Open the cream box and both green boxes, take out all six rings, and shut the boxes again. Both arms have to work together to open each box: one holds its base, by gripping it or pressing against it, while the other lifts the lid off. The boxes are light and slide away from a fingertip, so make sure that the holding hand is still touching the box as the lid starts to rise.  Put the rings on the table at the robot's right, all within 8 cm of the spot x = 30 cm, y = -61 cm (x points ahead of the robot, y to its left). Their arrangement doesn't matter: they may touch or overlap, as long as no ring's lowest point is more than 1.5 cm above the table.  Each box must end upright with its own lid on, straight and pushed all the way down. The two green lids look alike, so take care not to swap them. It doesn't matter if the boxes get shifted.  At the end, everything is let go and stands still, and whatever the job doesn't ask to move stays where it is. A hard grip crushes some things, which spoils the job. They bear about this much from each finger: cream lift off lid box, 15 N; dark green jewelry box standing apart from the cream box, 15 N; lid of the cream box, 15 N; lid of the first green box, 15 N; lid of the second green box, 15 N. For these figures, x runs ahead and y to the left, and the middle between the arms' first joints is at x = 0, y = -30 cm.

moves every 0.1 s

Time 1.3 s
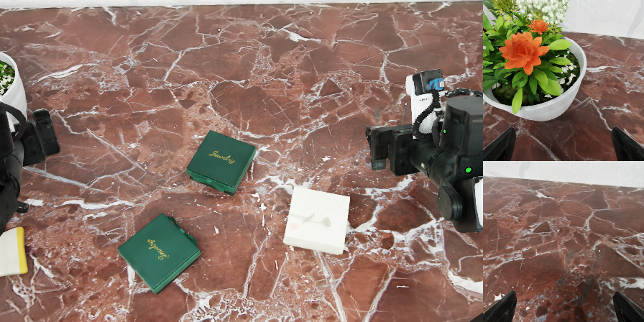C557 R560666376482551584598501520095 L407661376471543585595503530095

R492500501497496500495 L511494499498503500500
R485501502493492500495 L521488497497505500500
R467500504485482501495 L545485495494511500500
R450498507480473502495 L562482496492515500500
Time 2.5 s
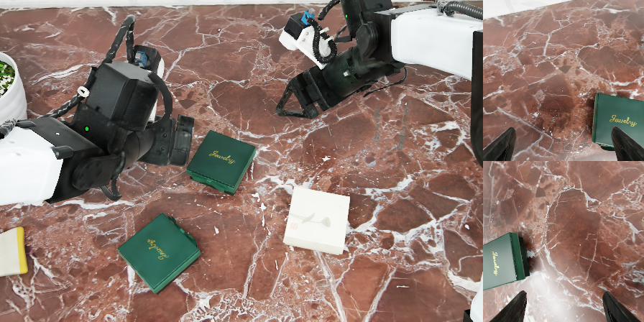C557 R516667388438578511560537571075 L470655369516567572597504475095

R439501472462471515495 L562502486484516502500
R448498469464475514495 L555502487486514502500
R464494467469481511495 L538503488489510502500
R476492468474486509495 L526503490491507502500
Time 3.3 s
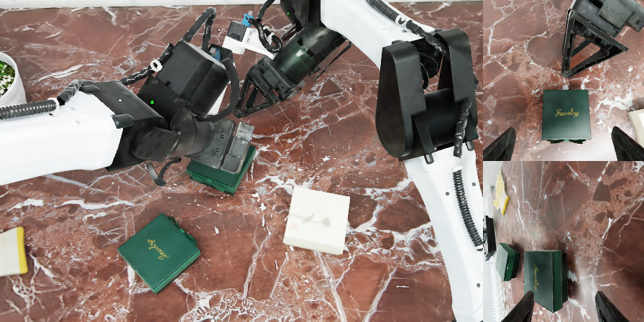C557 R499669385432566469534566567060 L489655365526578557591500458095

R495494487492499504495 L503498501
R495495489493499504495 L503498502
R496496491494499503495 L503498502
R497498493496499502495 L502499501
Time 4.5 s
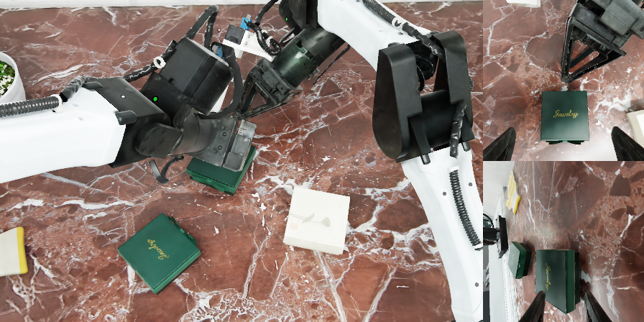C557 R497667381430561464530572563039 L489655365526578557591500458095

R501500501501500500495
R501500501501500500495
R501500501501500500495
R501500501501500500495
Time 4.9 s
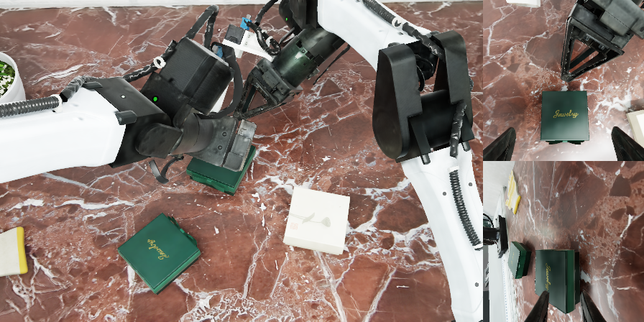C557 R497667381430561464530572563032 L489655365526578557591500458095

R501500501501500499495
R501500501500501499495
R501499501500501499495
R501500500500500499495
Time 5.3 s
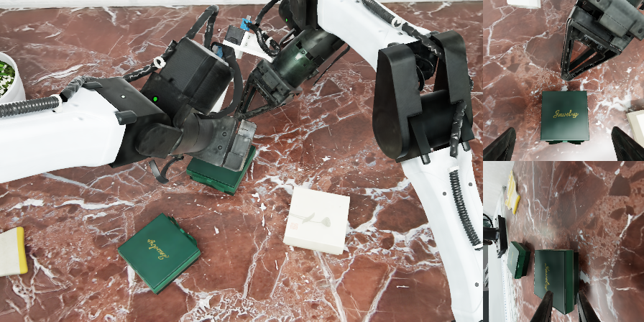C557 R497668381430561464530572563025 L489655365526578557591500458095

R500498500500500499495
R500498501500500499495
R501498501500501500495
R501498501500500500495
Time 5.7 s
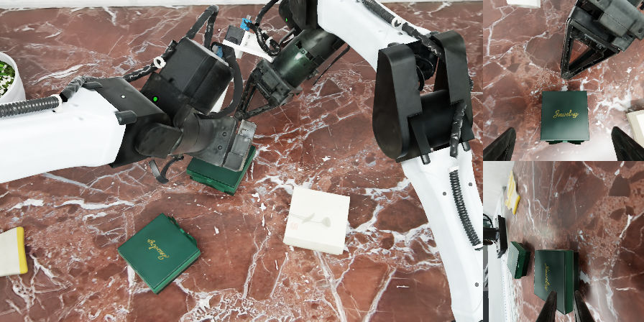C557 R497668381430561464530571563018 L489655365526578557591500458095

R500499500500500499495
R500499500500500500495
R500499500500500499495
R501500500500500499495
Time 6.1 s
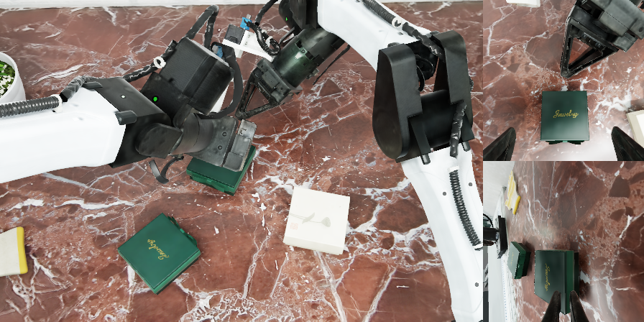C557 R497667382430561464530571563010 L489655365526578557591500458095

R500500500500500499495
R501501500500500500495
R501501500500500500495
hold
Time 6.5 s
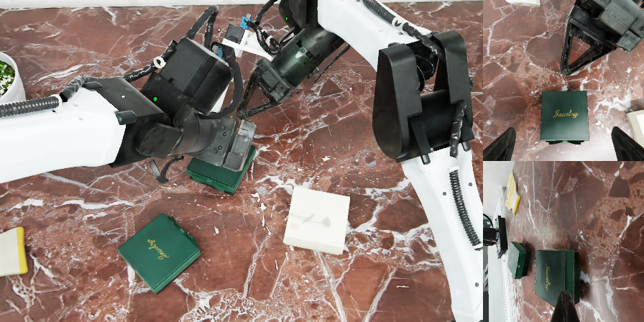C557 R497667382430562464530571563000 L489655365526578557591500458095

hold
R499511499 L500510501
R498521498500498500508 L500520502
R498528497 L501535503
R497532498501497500500 L499547502
R497530497 L498545501
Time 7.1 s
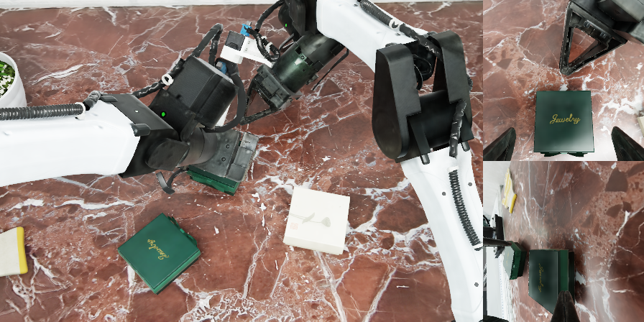C557 R497671381430562464530571563000 L490665366525579555591501458095

R497523498 L499535503
R497517497 L501516504503500497500
R497513497 L501505504504500497500
R497512497 L500501502503500498500
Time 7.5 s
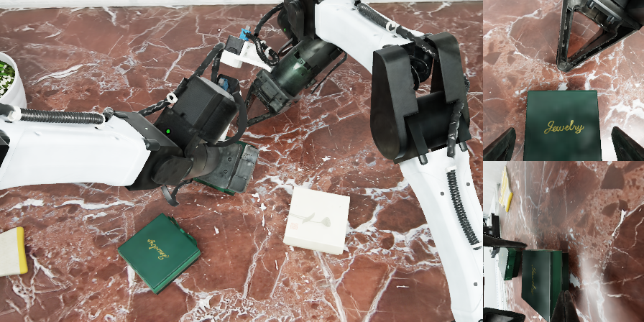C557 R497674382430562464530571564000 L491671366526578557591500458095

R498512496 L497502500
R498511497 L495504499
R499509497 L495505499
R500505499 L496504498
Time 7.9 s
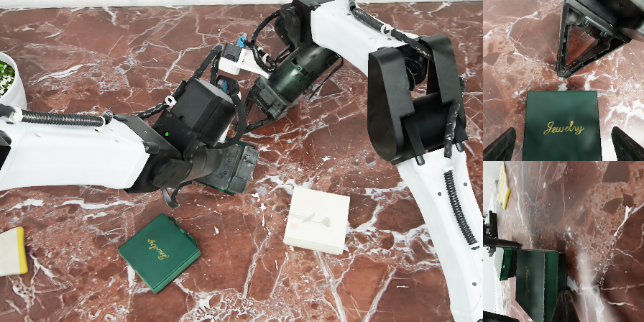C557 R497677380431562462529571564000 L491671366527578557591499458095

L498501499
hold
R500498501
R500498501
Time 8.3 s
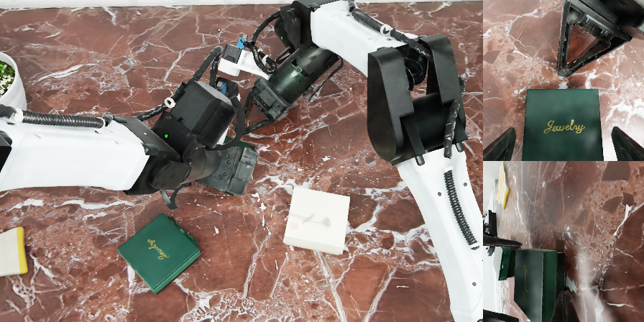C557 R497677381431562463529571564000 L490672366527578557591500458095

hold
hold
hold
R500498501
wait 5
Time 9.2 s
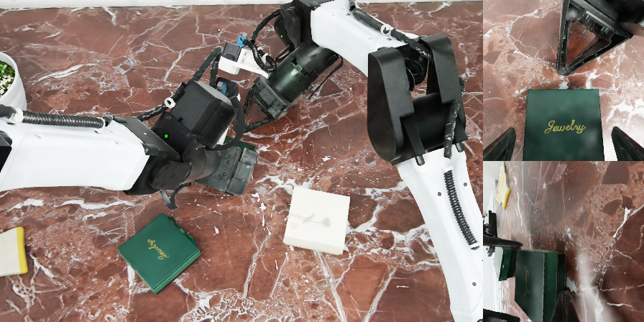C557 R496676381431562463528571565000 L490672366527578557591500458095

hold
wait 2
R500500499 L499501500
L498504500
R499502497 L499506500
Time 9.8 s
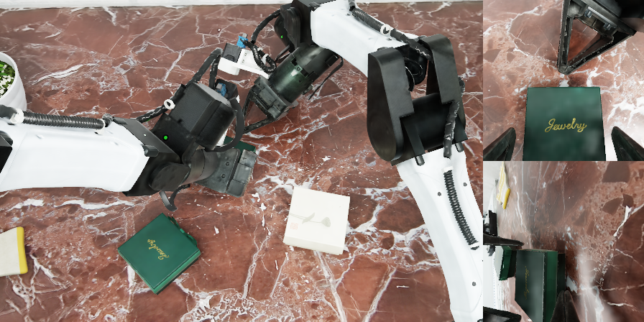C557 R497677381431562462529571564000 L490673365526578557591500458095

R499504496 L500506501
R498505495 L501507502
R496503496 L501510502
R495503496 L501513502
